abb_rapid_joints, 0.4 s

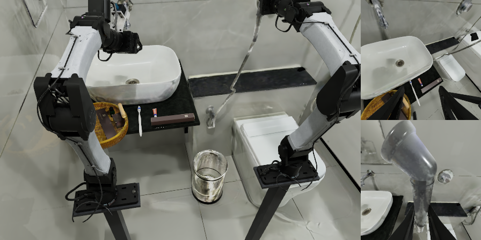R joints 3 75 89 -23 2 -1, 416 -293 465, 99 2 -16, 2 -100 2, 26. L joints -11 82 91 -48 19 3, 381 181 339, 66 -45 -61, -45 -88 16, 67. Camera -445 141 773, 71 -11 -70, -16 -99 0
T_ROB_R: MoveAbsJ [3.2,75.5,89.5,-23.5,2.4,-1.4], vmax, fine, tool0;
T_ROB_R: g_MoveTo 26.0;
T_ROB_L: MoveAbsJ [-11.0,82.4,91.1,-48.4,18.7,3.0], vmax, fine, tool0;
T_ROB_L: g_MoveTo 66.8;

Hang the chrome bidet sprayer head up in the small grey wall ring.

T_ROB_R: MoveAbsJ [16.4,63.1,78.8,-26.5,16.5,2.3], vmax, fine, tool0;
T_ROB_R: g_MoveTo 0.0;
T_ROB_L: g_MoveTo 67.9;
